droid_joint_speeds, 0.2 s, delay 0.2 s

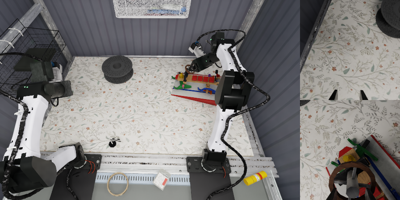R joints -5 120 113 -64 -31 -36, 478 -258 161, 30 49 -82, 63 -75 -21, 36. L joints 12 57 61 -54 0 -1, 266 360 226, 63 14 -76, 21 -98 0, 28. Camera -189 -47 818, 56 3 -83, 3 -100 -1

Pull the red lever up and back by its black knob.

[-0.02, 0.00, 0.01, -0.03, 0.00, -0.02, 0.61, 0.00, 0.00, 0.00, 0.00, 0.00, 0.00, 0.69]
